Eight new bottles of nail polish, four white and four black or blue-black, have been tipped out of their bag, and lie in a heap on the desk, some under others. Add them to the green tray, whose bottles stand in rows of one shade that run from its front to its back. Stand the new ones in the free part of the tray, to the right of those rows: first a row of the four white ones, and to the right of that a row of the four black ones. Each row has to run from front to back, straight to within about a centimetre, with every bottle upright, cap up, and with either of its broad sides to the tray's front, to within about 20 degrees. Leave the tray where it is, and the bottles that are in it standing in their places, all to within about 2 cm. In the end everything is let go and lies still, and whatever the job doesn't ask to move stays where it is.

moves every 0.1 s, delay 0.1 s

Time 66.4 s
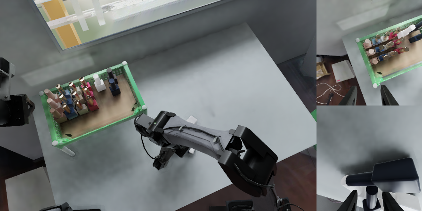C567 R525713306539591515430518570040 L416638313501587549600497504037

R502505504
R502504504
R502504504
R502504504
R502504503500501500467
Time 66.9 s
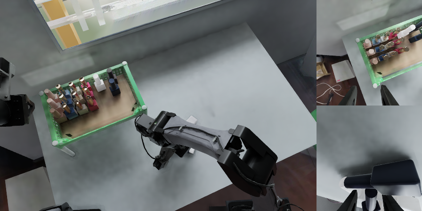C567 R525714306539591515431518570040 L416638313501587549600497504037

R502503502500501500467
R501501500500500500484
R500501500500500500491
R500501500500500500491
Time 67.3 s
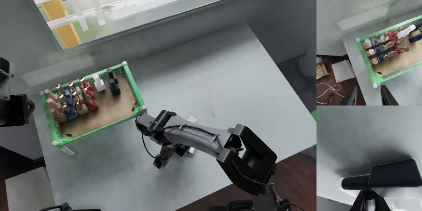C567 R525714307539591515431518570017 L416638313501587549600497504037

R500501500499500500491
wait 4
R500482499
R501462499
R497445499501504504490
R493432499503507508490
R489431499506512513490
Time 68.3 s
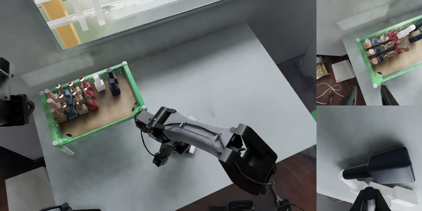C567 R524709308539591515431517571017 L416638313501587549600497504037

R488434498508515517490
R486442498509518520490
R485448498509519521490
R482449500509520523490
